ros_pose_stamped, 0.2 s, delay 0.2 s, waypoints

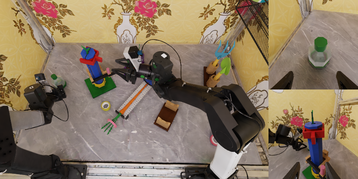R 388 80 243, 23 97 0, 97 -23 -1, 43. L 380 427 69, 82 27 -50, 30 -95 -3, 77. Camera 10 -9 726, 49 3 -87, 2 -100 -2
right_pose: {position: {x: 0.3875, y: 0.0800, z: 0.2429}, orientation: {x: -0.554, y: -0.437, z: -0.553, w: 0.443}}
right_gripper: {position: 0.0428}
left_pose: {position: {x: 0.3796, y: 0.4275, z: 0.0691}, orientation: {x: -0.857, y: -0.123, z: -0.492, w: 0.086}}
left_gripper: {position: 0.0773}

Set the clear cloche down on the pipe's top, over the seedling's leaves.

right_pose: {position: {x: 0.3875, y: 0.0800, z: 0.2429}, orientation: {x: -0.558, y: -0.436, z: -0.553, w: 0.439}}
right_gripper: {position: 0.0439}
left_pose: {position: {x: 0.4151, y: 0.4220, z: 0.0540}, orientation: {x: -0.858, y: -0.112, z: -0.496, w: 0.073}}
left_gripper: {position: 0.0778}
